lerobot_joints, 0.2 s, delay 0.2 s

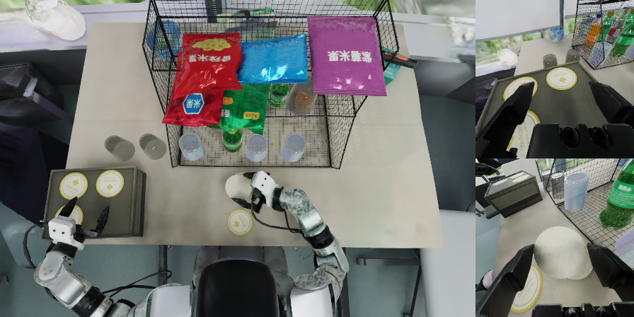R joints -22 -31 13 -26 29 53 39, 259 -10 67, 31 84 -44, 88 -43 -20, 77. L joints 15 47 60 4 -28 22 -67, 212 385 142, 92 -22 -33, -26 -96 -7, 81. Camera 136 -3 843, 26 0 -96, -3 -100 -1
{"right_j1.pos": -21.8, "right_j2.pos": -30.7, "right_j3.pos": 13.0, "right_j4.pos": -25.8, "right_j5.pos": 29.2, "right_j6.pos": 53.0, "right_j7.pos": 39.5, "right_grip.pos": 94, "left_j1.pos": 14.9, "left_j2.pos": 46.6, "left_j3.pos": 60.5, "left_j4.pos": 3.7, "left_j5.pos": -27.9, "left_j6.pos": 22.1, "left_j7.pos": -66.8, "left_grip.pos": 99}

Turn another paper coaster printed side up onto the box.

{"right_j1.pos": -21.8, "right_j2.pos": -30.6, "right_j3.pos": 9.1, "right_j4.pos": -20.5, "right_j5.pos": 34.4, "right_j6.pos": 50.9, "right_j7.pos": 46.5, "right_grip.pos": 80, "left_j1.pos": 13.1, "left_j2.pos": 39.8, "left_j3.pos": 55.3, "left_j4.pos": -9.0, "left_j5.pos": -28.8, "left_j6.pos": 19.8, "left_j7.pos": -63.2, "left_grip.pos": 100}
